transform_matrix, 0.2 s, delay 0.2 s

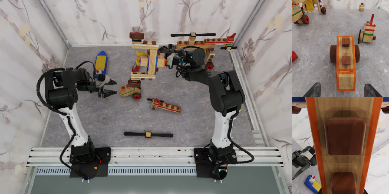R 383 -5 307, -9 98 18, 59 -9 80, 31. L 353 205 79, 8 -96 -27, -100 -8 -4, 57. Camera -127 9 879, 47 2 -88, 1 -100 -2
right matrix: -0.801 0.591 -0.091 0.383 -0.180 -0.094 0.979 -0.005 0.570 0.801 0.182 0.307; gripper: 0.031
left matrix: -0.015 -0.996 0.084 0.353 -0.269 -0.077 -0.960 0.205 0.963 -0.037 -0.266 0.079; gripper: 0.057

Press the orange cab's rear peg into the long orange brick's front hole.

right gripper: 0.000
left matrix: 0.028 -0.997 0.073 0.349 -0.260 -0.077 -0.963 0.204 0.965 0.008 -0.261 0.079
